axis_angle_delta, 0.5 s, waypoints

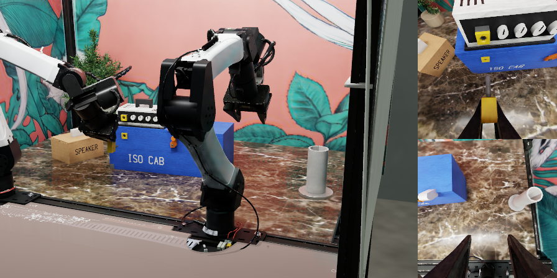R 213 -311 222, 57 -1 -82, -2 -100 0, 59. L 221 102 127, 71 3 -70, 0 -100 -4, 17. Camera -973 -642 518, 90 34 -27, 35 -94 0

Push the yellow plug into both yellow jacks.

right position: 0.0 0.0 0.0; gripper: 6.0
left position: 1.2 0.2 1.4; rotation: -0.28 -0.73 0.63 5.9; gripper: 0.0
